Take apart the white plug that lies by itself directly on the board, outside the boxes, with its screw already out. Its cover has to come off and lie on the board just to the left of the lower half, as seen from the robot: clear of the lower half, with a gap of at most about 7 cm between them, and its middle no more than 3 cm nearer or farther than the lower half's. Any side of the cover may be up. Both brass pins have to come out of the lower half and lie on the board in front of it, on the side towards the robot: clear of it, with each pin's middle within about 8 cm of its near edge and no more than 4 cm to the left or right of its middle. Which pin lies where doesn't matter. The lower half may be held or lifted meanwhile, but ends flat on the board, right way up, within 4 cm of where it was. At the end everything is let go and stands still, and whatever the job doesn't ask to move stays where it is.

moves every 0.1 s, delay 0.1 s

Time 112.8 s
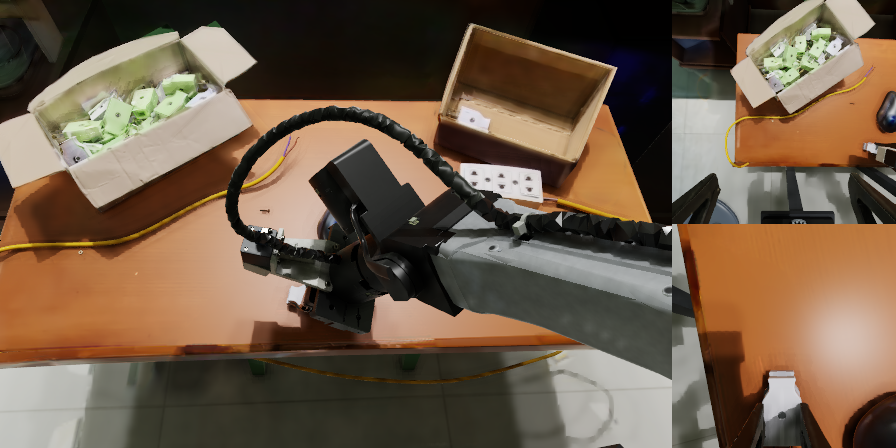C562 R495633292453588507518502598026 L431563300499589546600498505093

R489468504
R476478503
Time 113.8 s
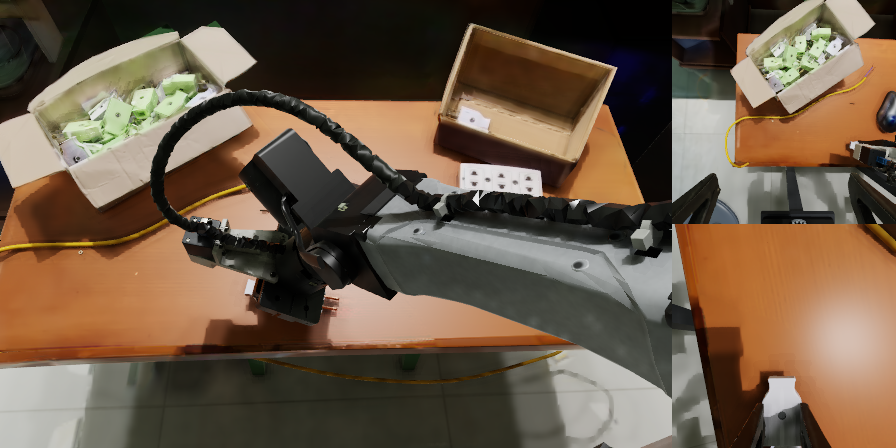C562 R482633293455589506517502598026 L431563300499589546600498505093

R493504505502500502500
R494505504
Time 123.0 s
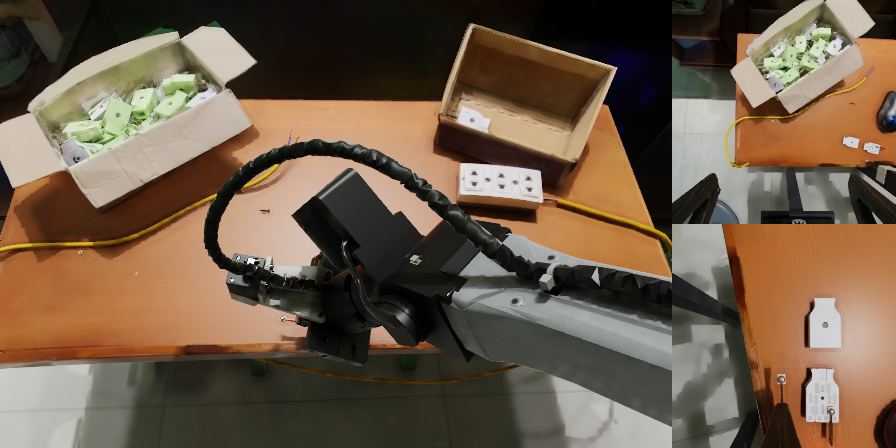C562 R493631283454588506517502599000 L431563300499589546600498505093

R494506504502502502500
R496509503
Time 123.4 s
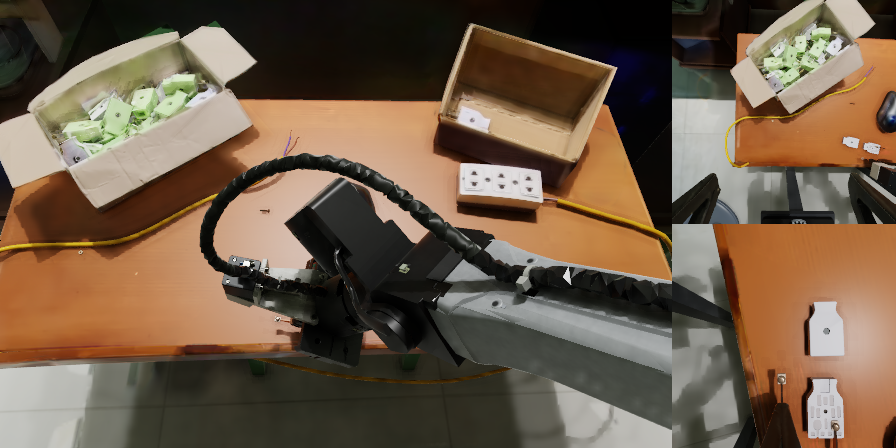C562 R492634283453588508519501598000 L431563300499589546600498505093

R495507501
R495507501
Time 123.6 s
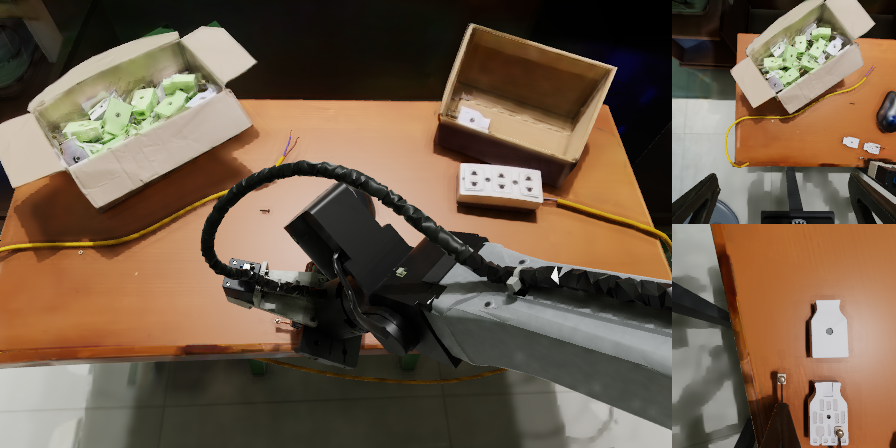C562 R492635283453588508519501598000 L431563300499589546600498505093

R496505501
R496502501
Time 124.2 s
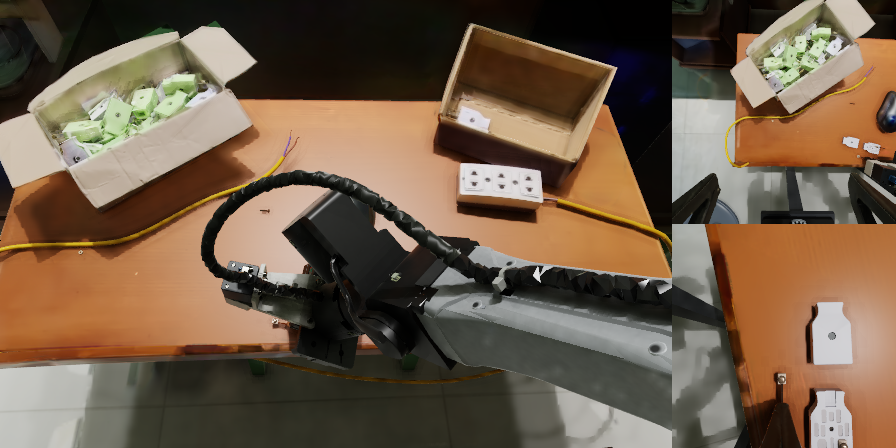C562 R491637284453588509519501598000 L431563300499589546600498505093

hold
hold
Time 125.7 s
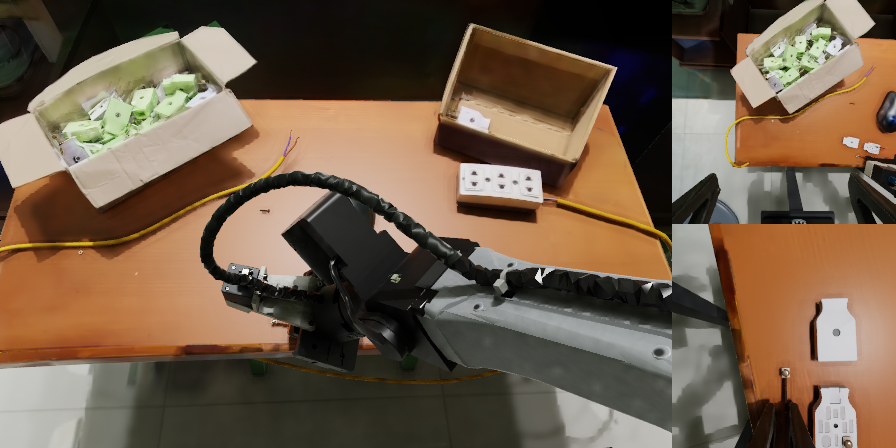C562 R491636283453588508519501598012 L431563300499589546600498505093

R510469509
R520482510
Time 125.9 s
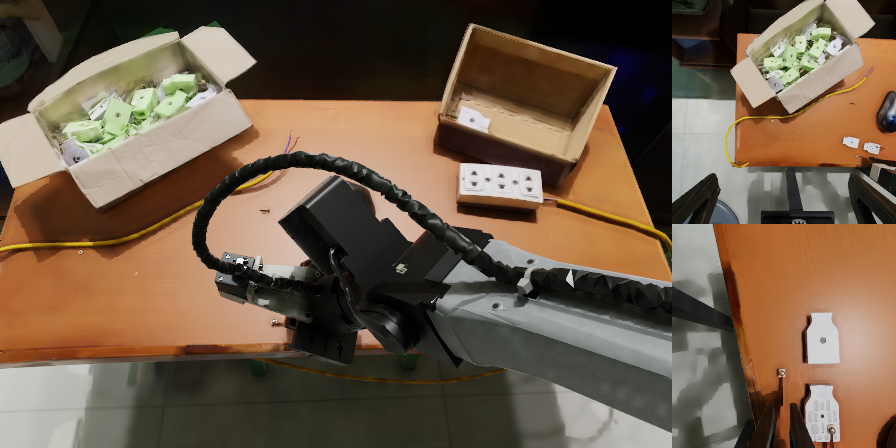C562 R491631284452587509519500598012 L431563300499589546600498505093

R524490512
R522494510
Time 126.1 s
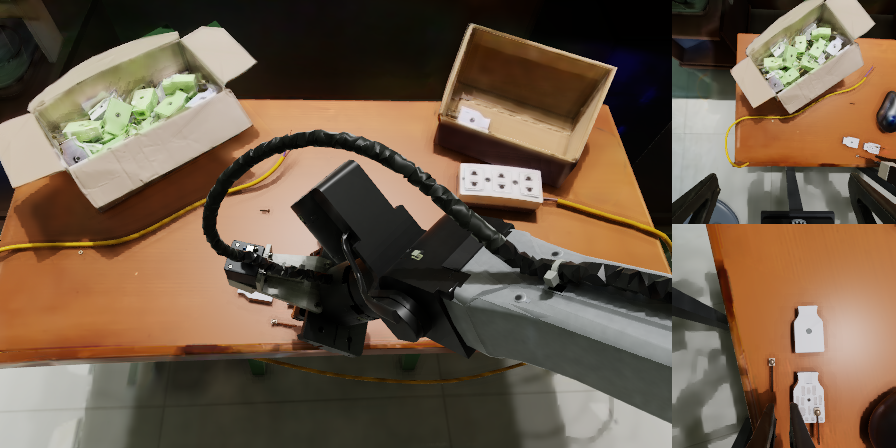C562 R494629286453588510521500598012 L431563300499589546600498505093

R517494507499497501500
R511494502499496501500
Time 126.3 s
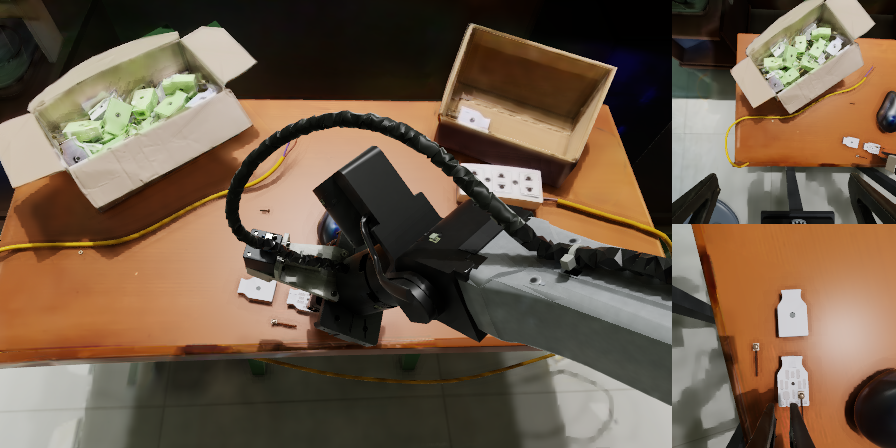C562 R497630289454588511522500598012 L431563300499589546600498505093

R508495501500496502500
R507496501500496502500
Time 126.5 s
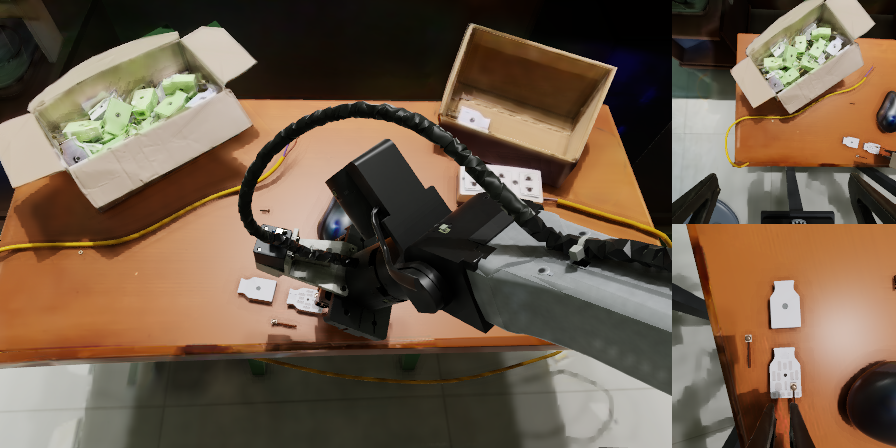C562 R499630290454588510522500598012 L431563300499589546600498505093

R507498501500497502500
R508499501499498502500
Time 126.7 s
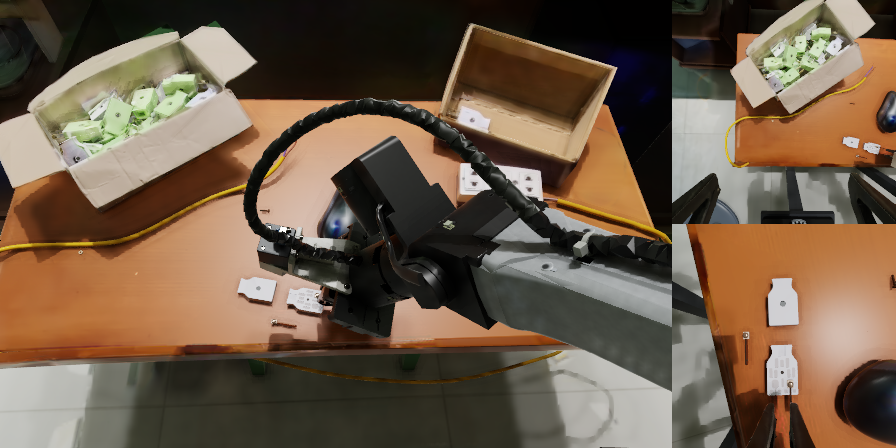C562 R500630291454588510521500598012 L431563300499589546600498505093

R508501500499498502500
R508501501499498502500
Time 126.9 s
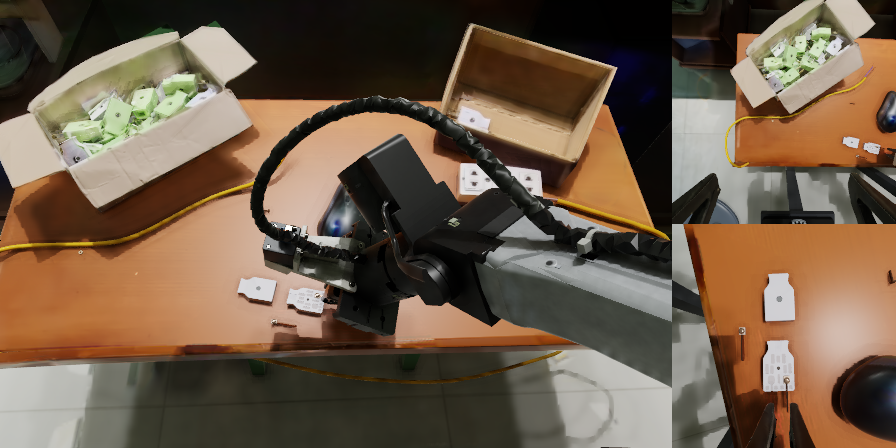C562 R501630291454588510521500598012 L431563300499589546600498505093

R506500500499497502500
R502499500500497502500
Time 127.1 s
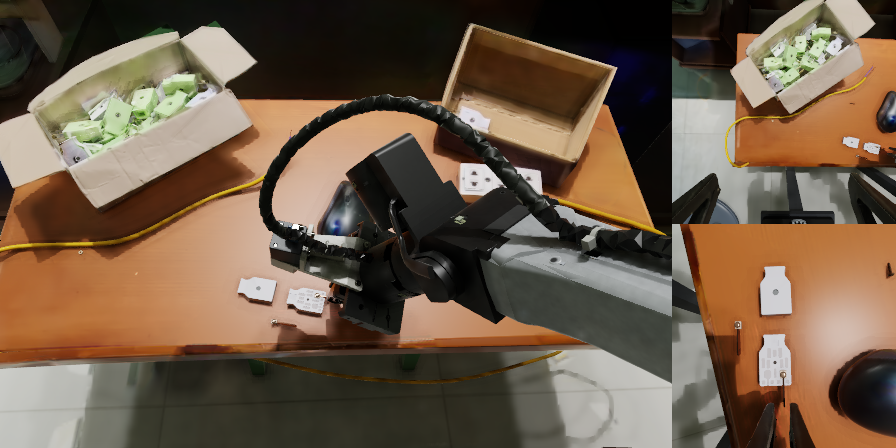C562 R503631291454588510521500598012 L431563300499589546600498505093

R501498498499497502500
R500499498
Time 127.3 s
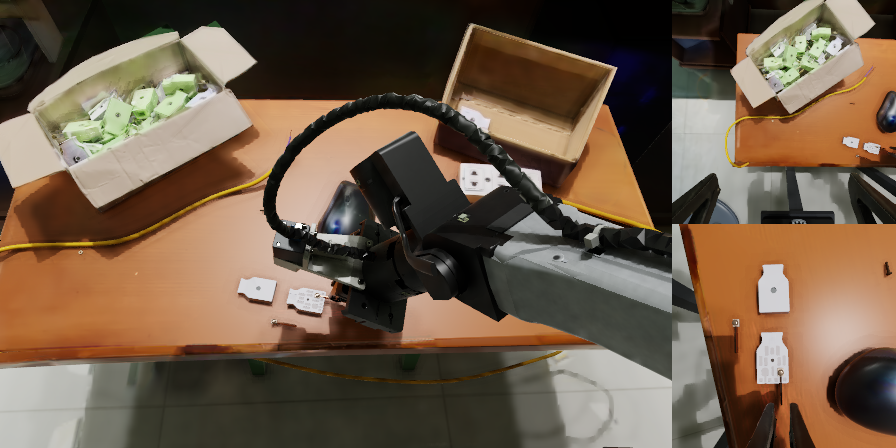C562 R503631292454588510521500598012 L431563300499589546600498505093

R500499498
R501499498
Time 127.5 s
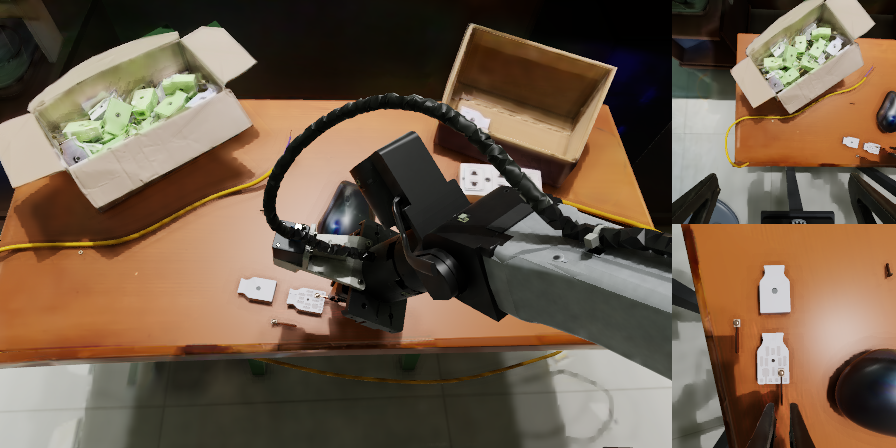C562 R503631292454588510520500598012 L431563300499589546600498505093

R501499498
R501500498
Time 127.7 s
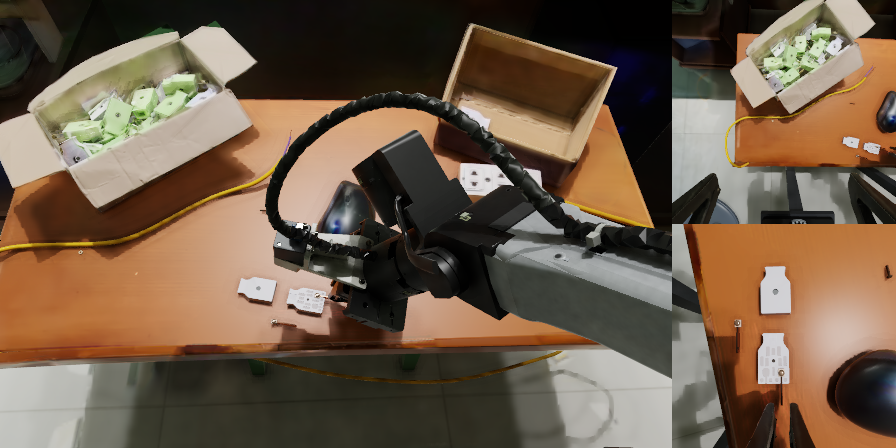C562 R503630292453588509519500598012 L431563300499589546600498505093

R500500498
hold
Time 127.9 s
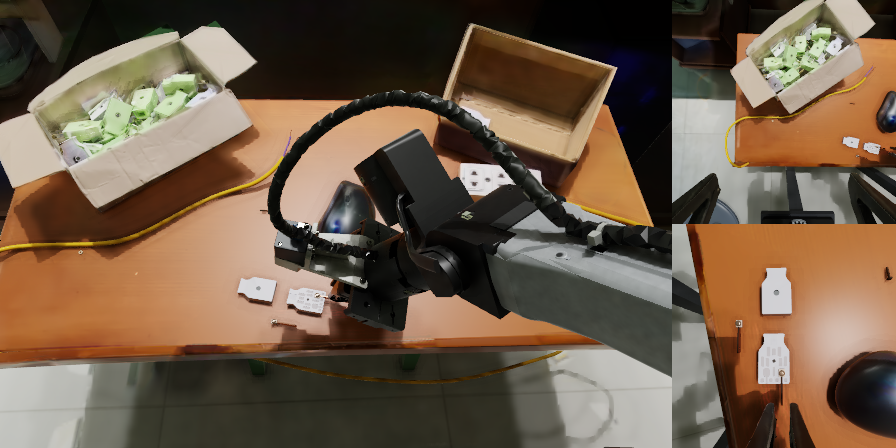C562 R503630292452587509519500598012 L431563300499589546600498505093

hold
hold
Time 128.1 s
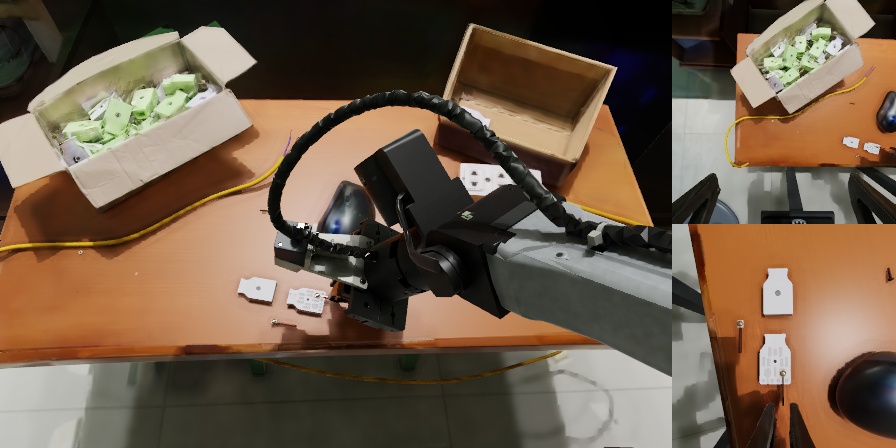C562 R503630291452587508518501598012 L431563300499589546600498505093

hold
hold
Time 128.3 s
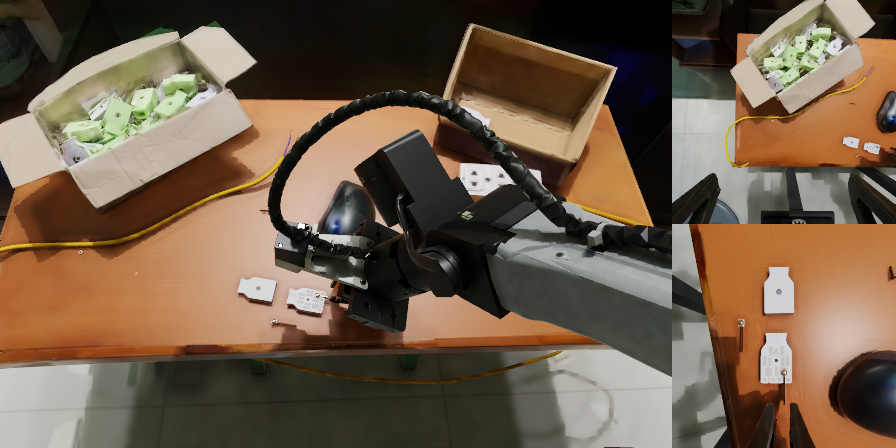C562 R503630291452587508518501598012 L431563300499589546600498505093

hold
R501505500
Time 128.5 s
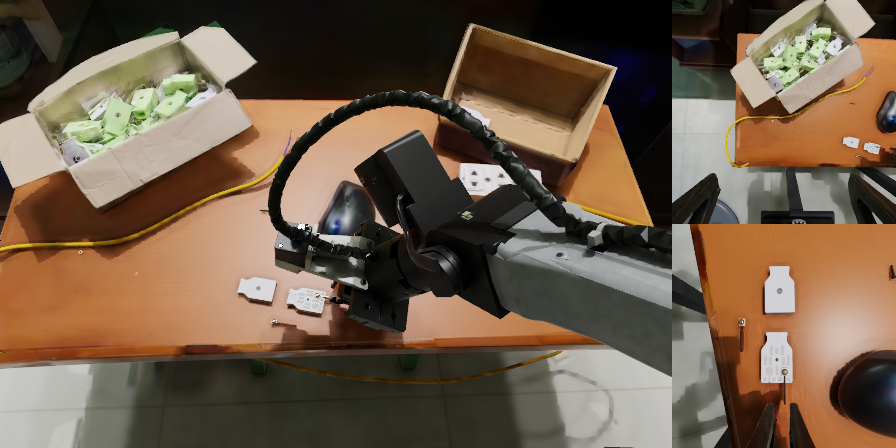C562 R503630291452588508518501598012 L431563300499589546600498505093

R501508499
R502510499501501500500
R500510501
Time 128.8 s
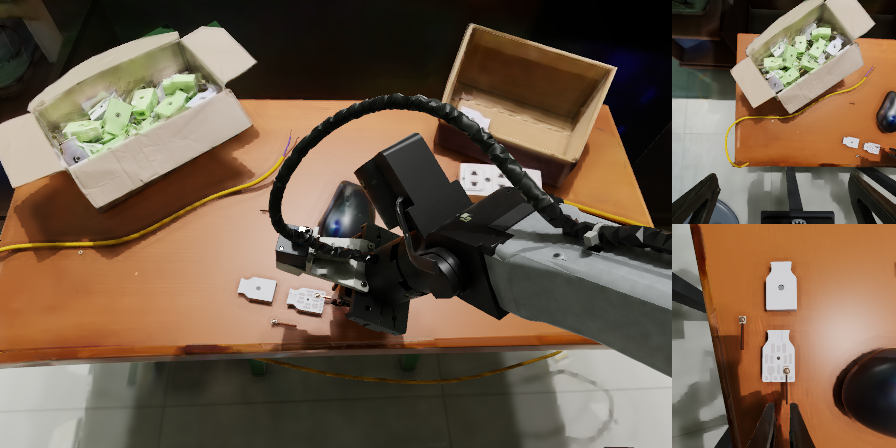C562 R503632290453588507518502598012 L431563300499589546600498505093

R498509504
R497508506
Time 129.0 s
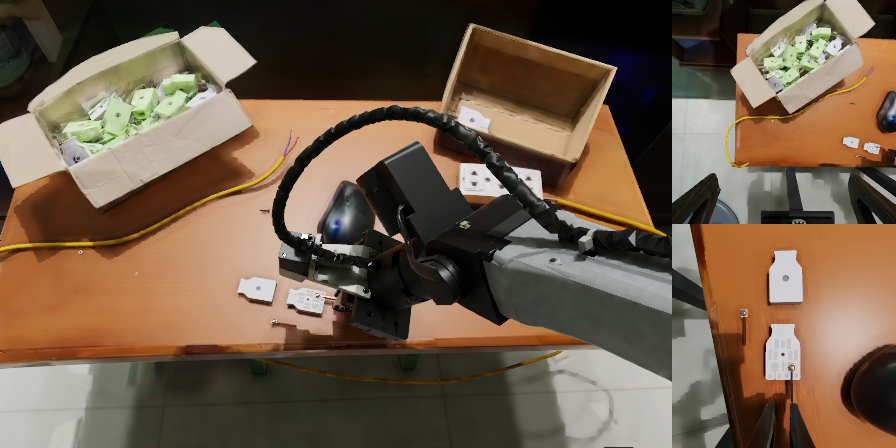C562 R504634290453588506518503598012 L431563300499589546600498505093

R497505505
R497505505
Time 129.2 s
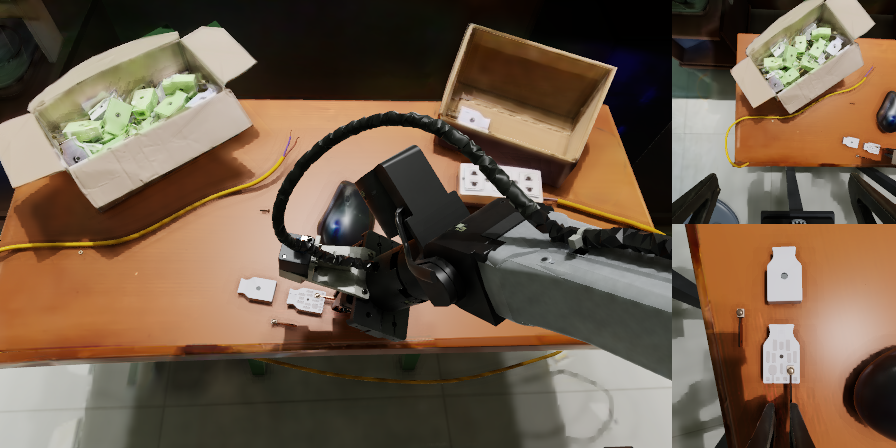C562 R504635290453588507518502598012 L431563300499589546600498505093

R496505506
R497505505
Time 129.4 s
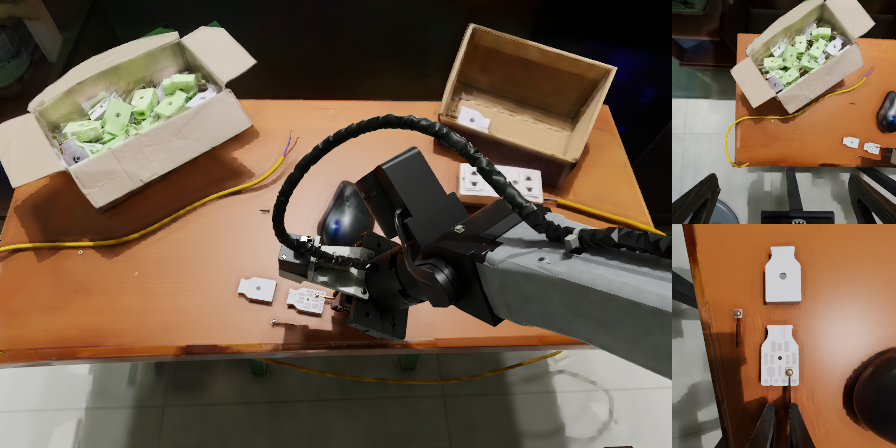C562 R504635290453588507518502598012 L431563300499589546600498505093

R498503504
R498501503
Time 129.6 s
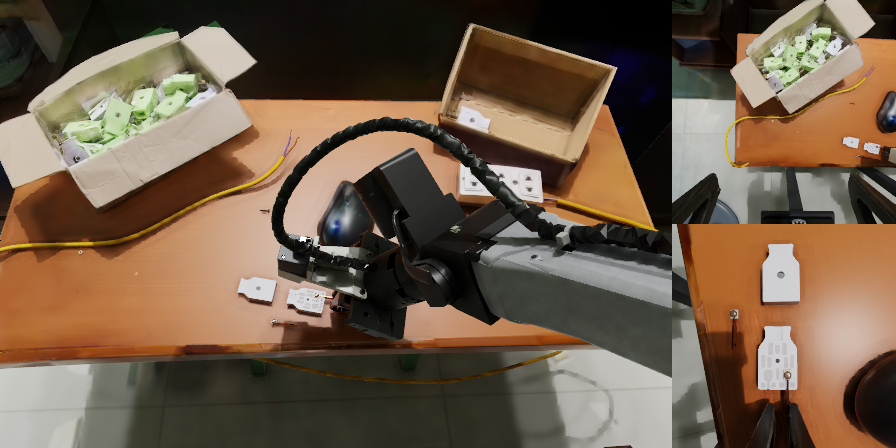C562 R503636291453588507518502598012 L431563300499589546600498505093

R498500503
R499500503
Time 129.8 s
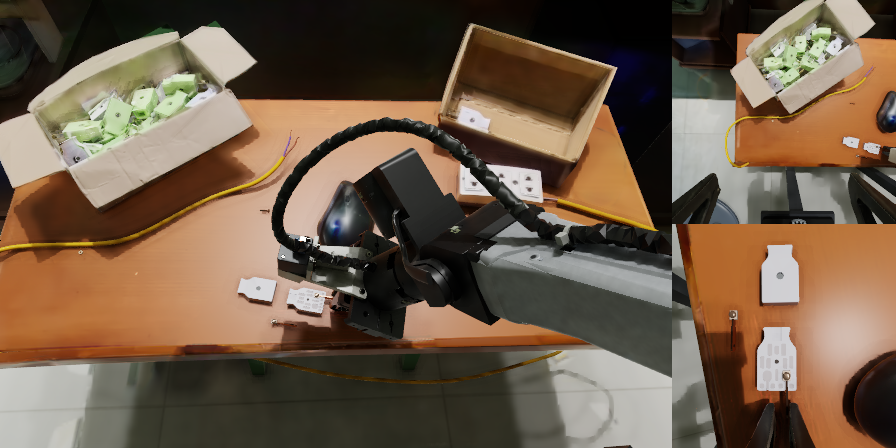C562 R503636291453588507518502598012 L431563300499589546600498505093

R499500502
hold
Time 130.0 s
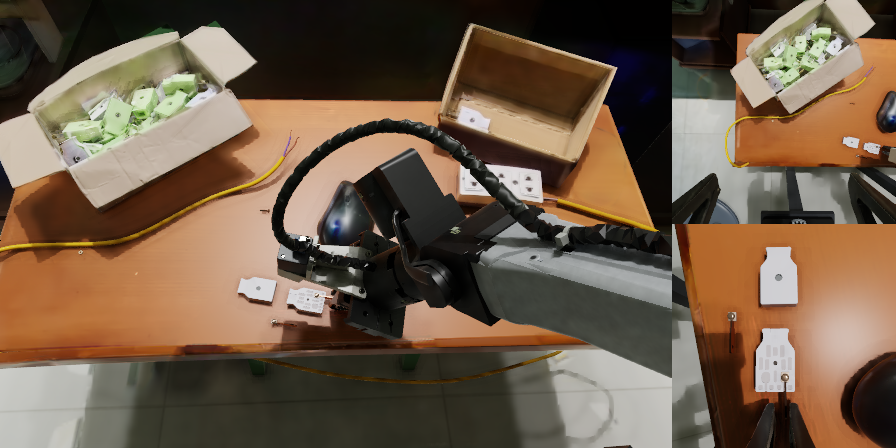C562 R503636291452587508518501598012 L431563300499589546600498505093

hold
hold
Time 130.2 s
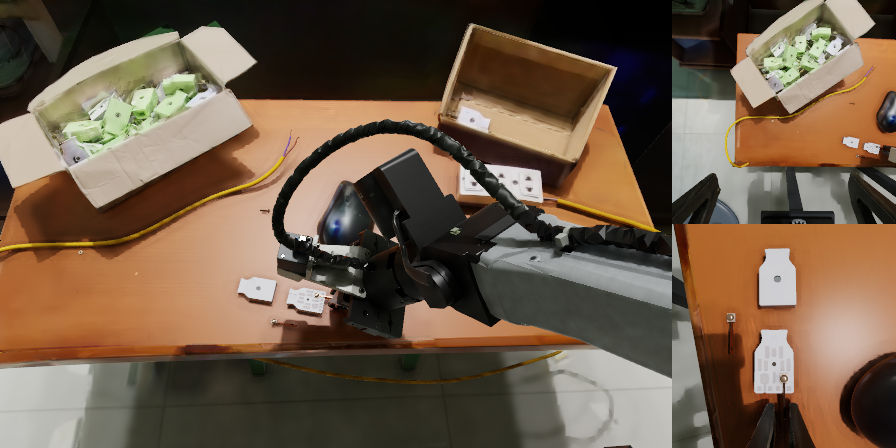C562 R503636291452587508519501598012 L431563300499589546600498505093

hold
hold
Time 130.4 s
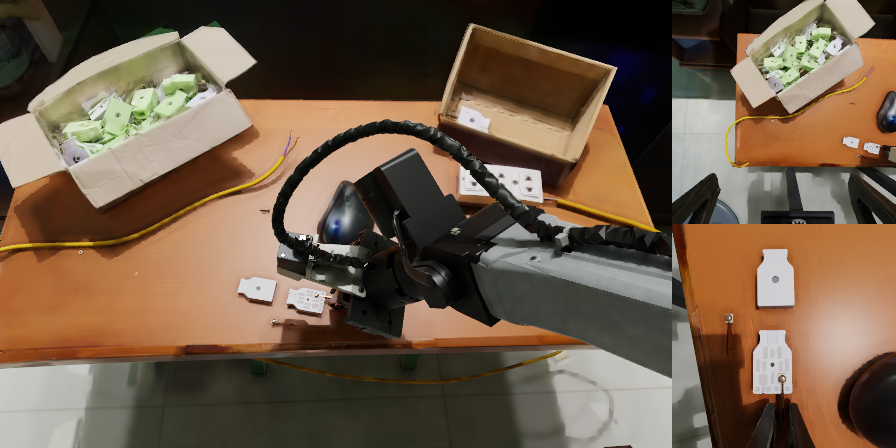C562 R503636292452587509519501598012 L431563300499589546600498505093

hold
R501500500500500499488
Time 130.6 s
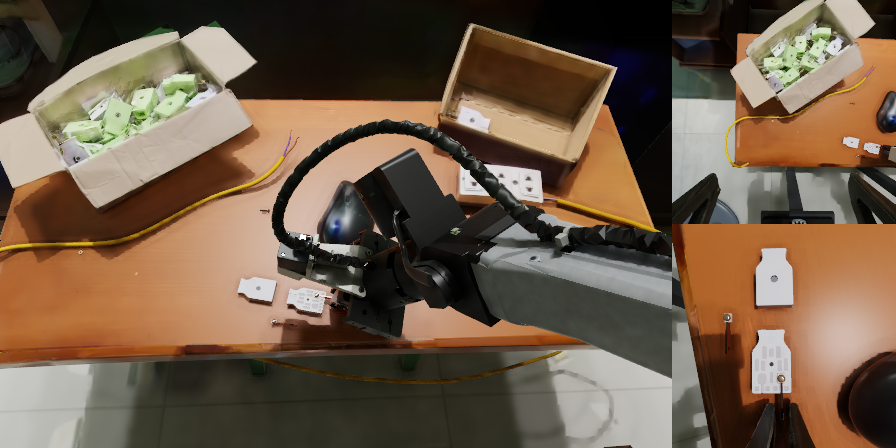C562 R503636292452587509519500598012 L431563300499589546600498505093

R500500500500500500488
hold
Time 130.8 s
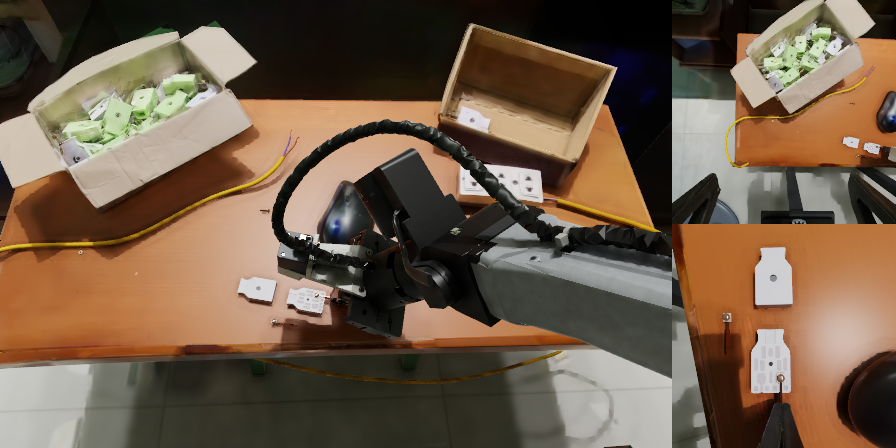C562 R503636292452587509519500598001 L431563300499589546600498505093

hold
hold
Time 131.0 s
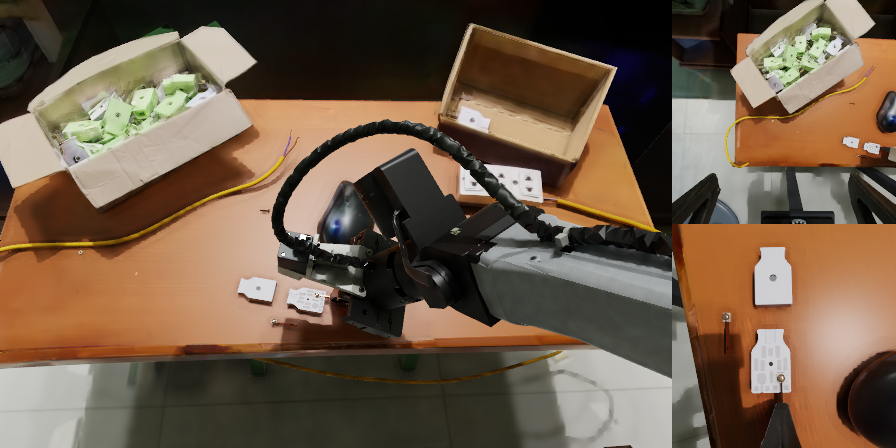C562 R503636292452588509520500598000 L431563300499589546600498505093

hold
R500494499
R500488499
R500479499
R500471500
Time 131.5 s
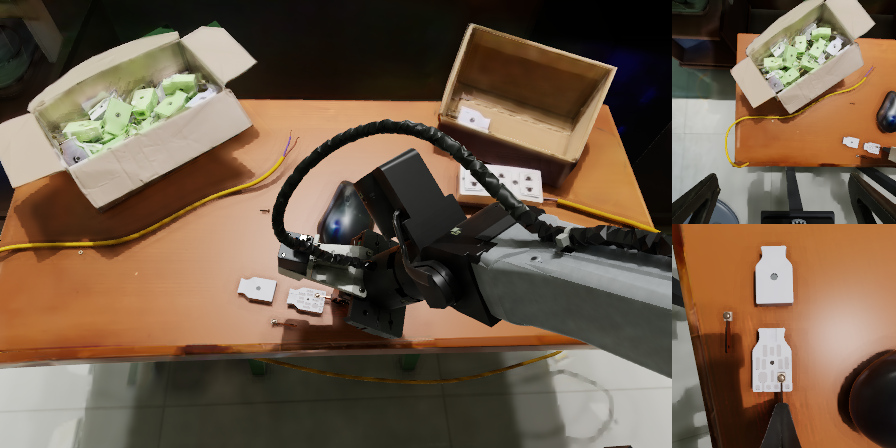C562 R503636291453588509520501598000 L431563300499589546600498505093

R497467496
R496469489
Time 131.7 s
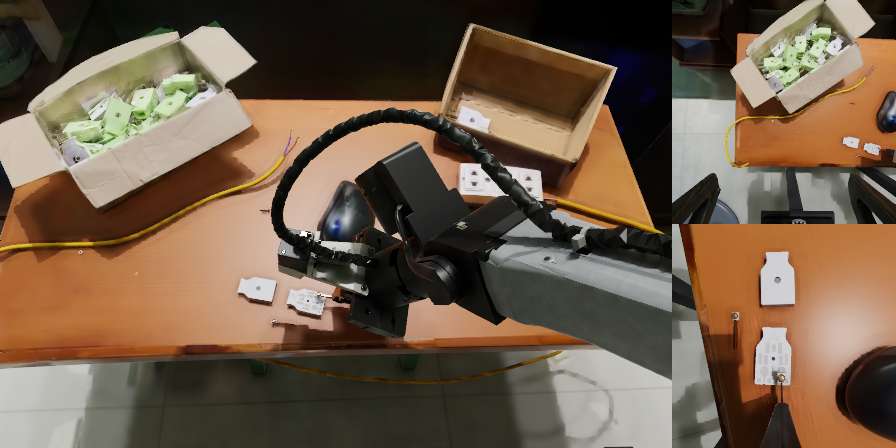C562 R503633291453588509520501598000 L431563300499589546600498505093

R497488481
R496502479
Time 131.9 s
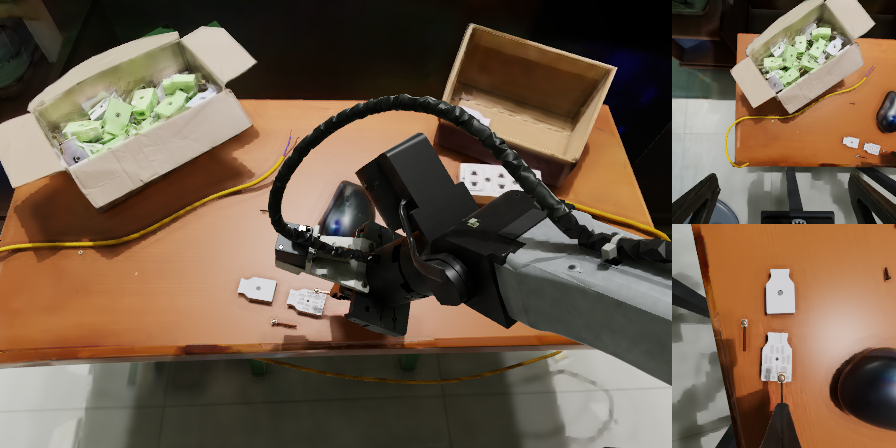C562 R503628290452587510519500598000 L431563300499589546600498505093

R498513481
R498513486
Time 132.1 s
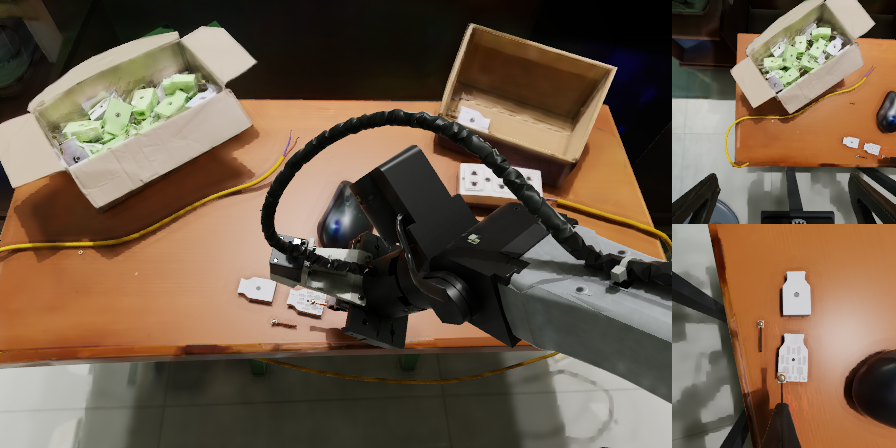C562 R502630286453588508519501598000 L431563300499589546600498505093

R496507496
R494504503503501502500
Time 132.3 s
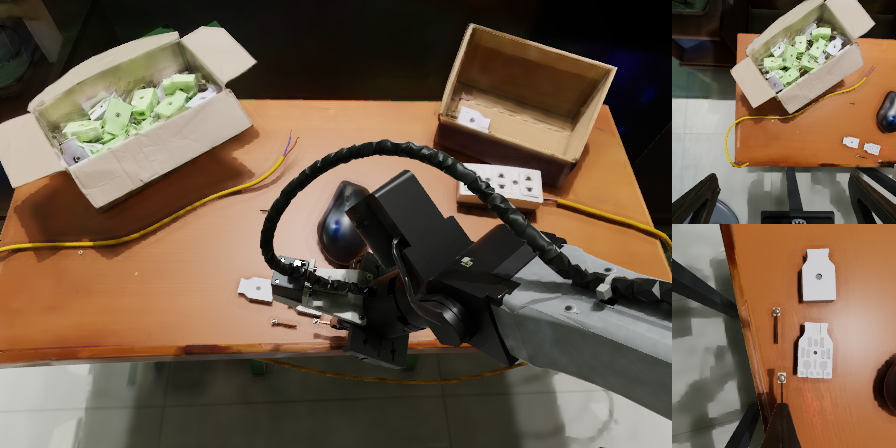C562 R503633282454589506519503598000 L431563300499589546600498505093

R494504505503501502500
R495506504
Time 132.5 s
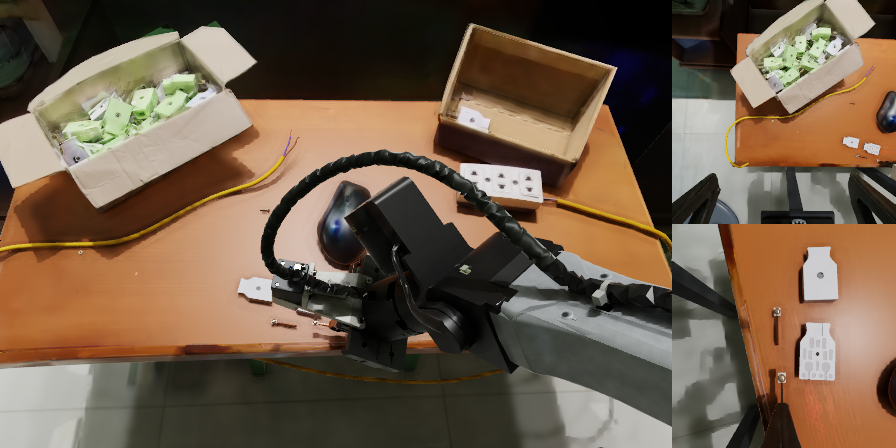C562 R503634283453588507520502598000 L431563300499589546600498505093

R496508502
R496508501
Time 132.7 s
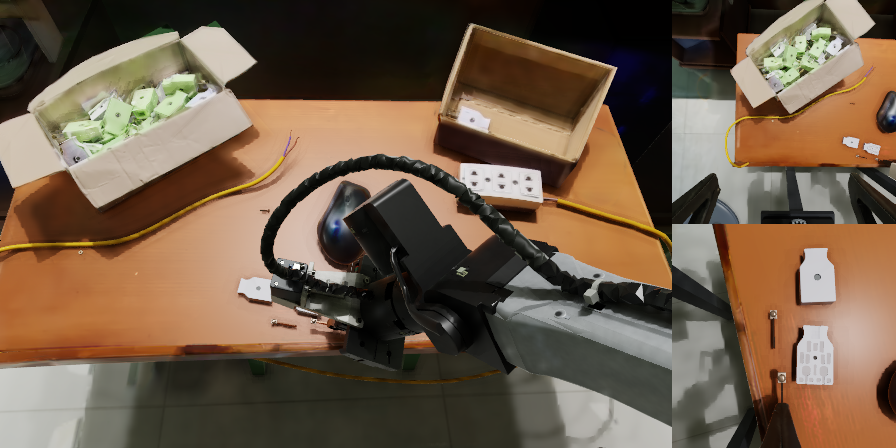C562 R502635283453588508520502598000 L431563300499589546600498505093

R496506501
R496503501
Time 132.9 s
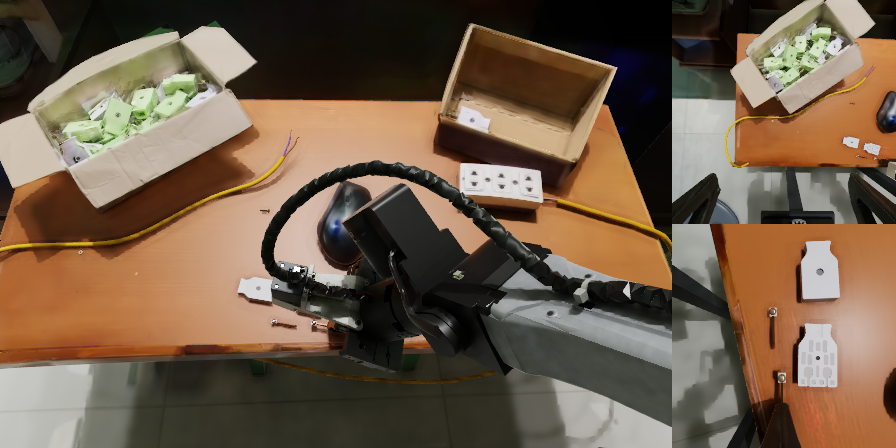C562 R502636283453588508520502598000 L431563300499589546600498505093

R497501502
R497500502
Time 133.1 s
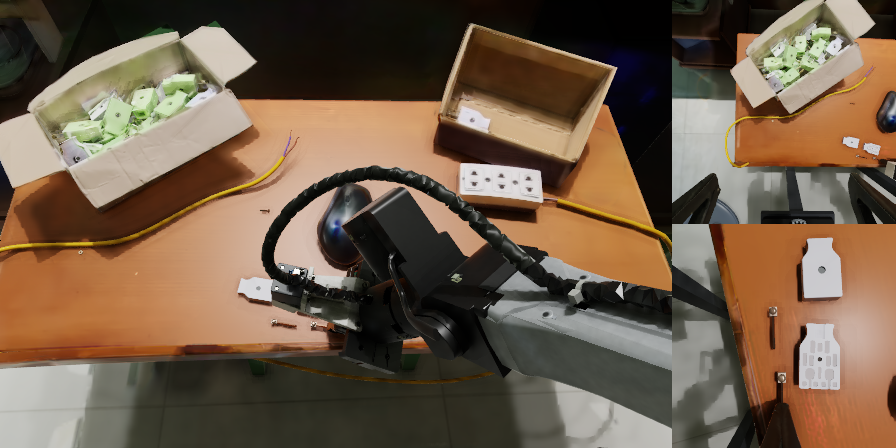C562 R502637283453588508520502598000 L431563300499589546600498505093

R497500501
R498500501
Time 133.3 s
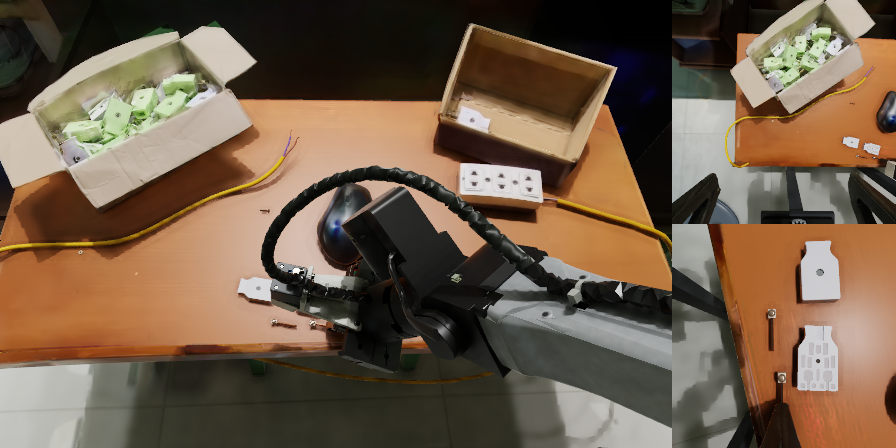C562 R502637283453588509520501598000 L431563300499589546600498505093

R498500500
hold
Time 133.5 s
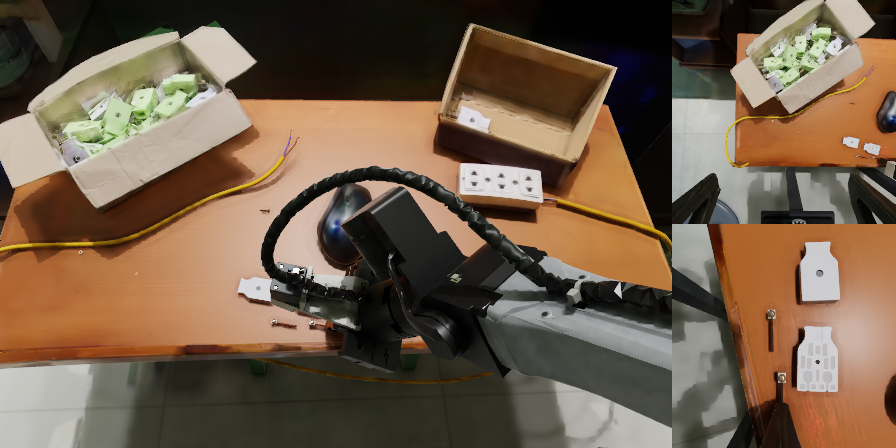C562 R502637283453588509520501598000 L431563300499589546600498505093

hold
hold
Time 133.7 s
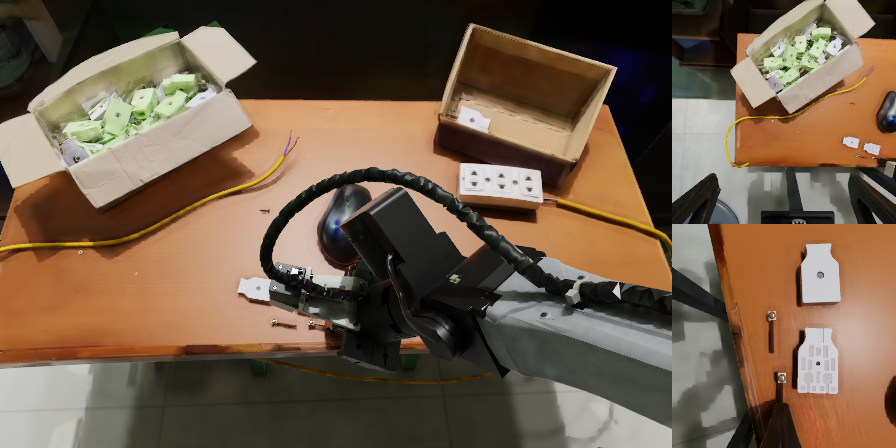C562 R502637283453588509520501598000 L431563300499589546600498505093

hold
hold
R500500500500500500514
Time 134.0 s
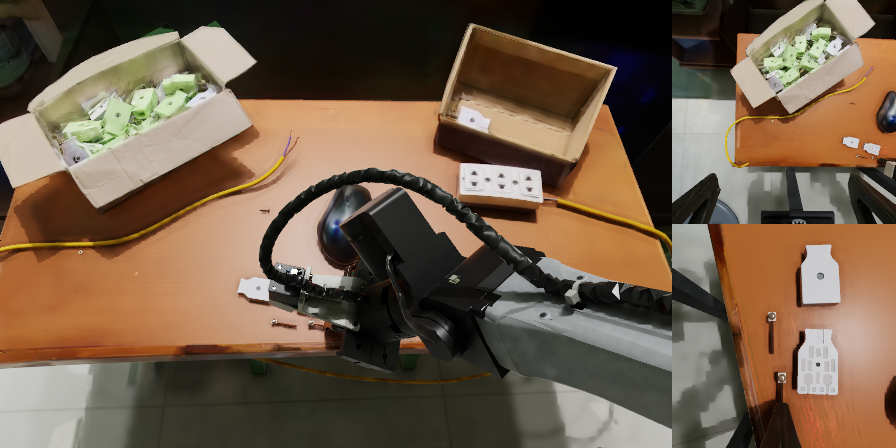C562 R502637283453588509520501598000 L431563300499589546600498505093

R500500500500500500512
R500500500500500500509
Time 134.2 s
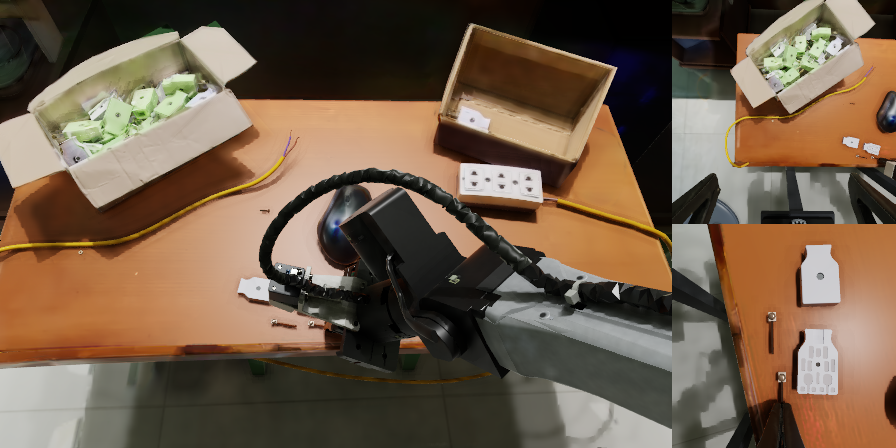C562 R501637283453588509520500598008 L431563300499589546600498505093

hold
hold
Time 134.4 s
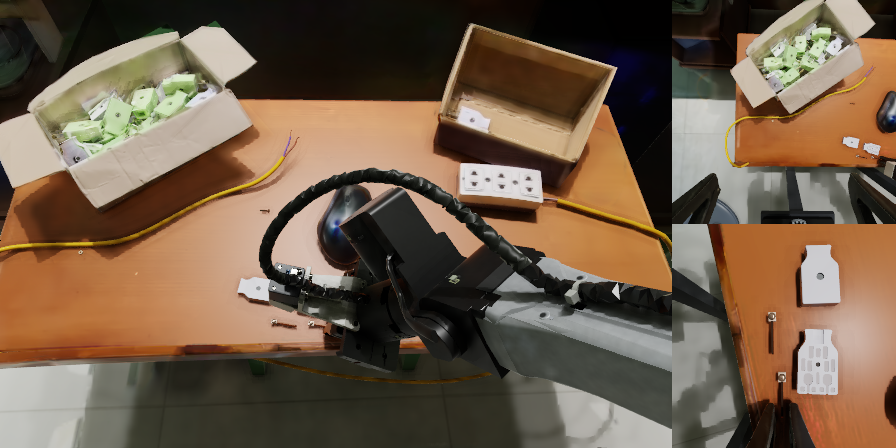C562 R501637283453588509520500598012 L431563300499589546600498505093

hold
R500493500
R500486500
R500475500
R499462501
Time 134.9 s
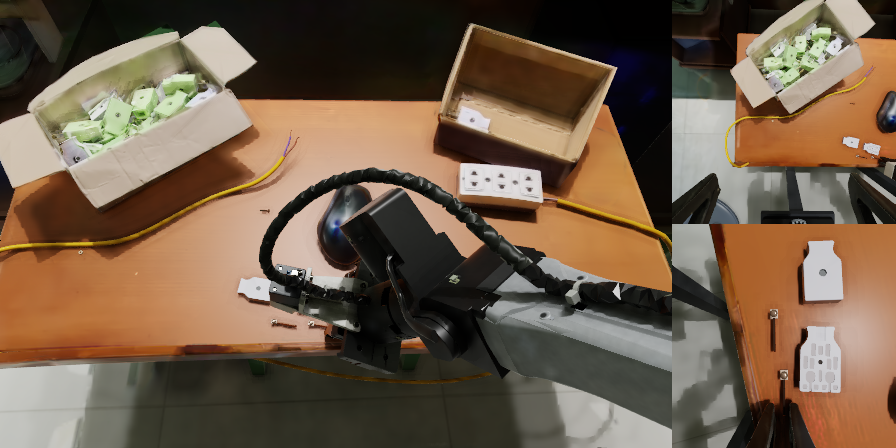C562 R502637283453588508520501598012 L431563300499589546600498505093

R499450501
R503447497
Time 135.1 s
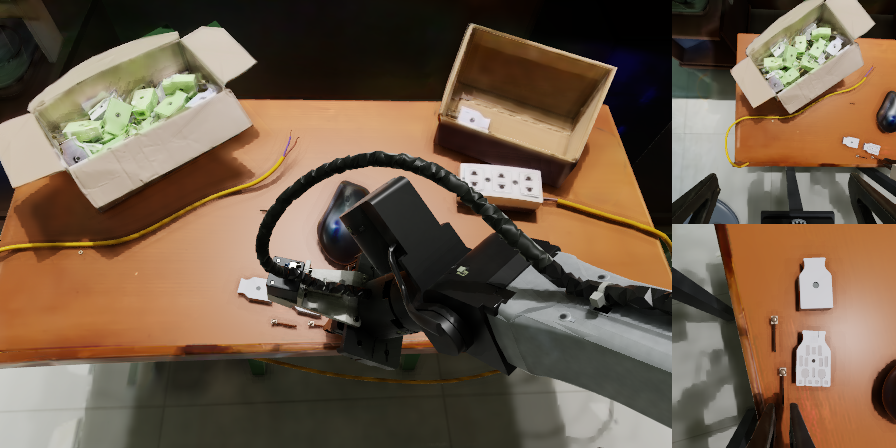C562 R501631284452587510520500598012 L431563300499589546600498505093

R510449491498500499540
R515451486497500498540
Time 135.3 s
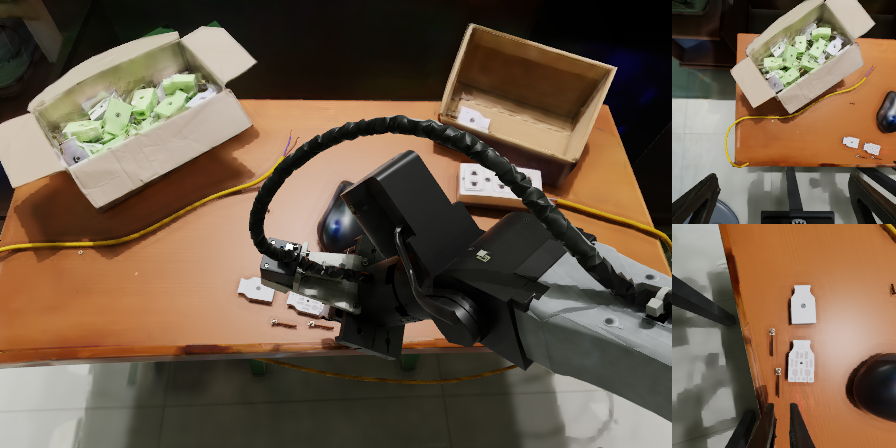C562 R501622284451586511520498598022 L431563300499589546600498505093

R515467487497500497540
R511482489497499497540
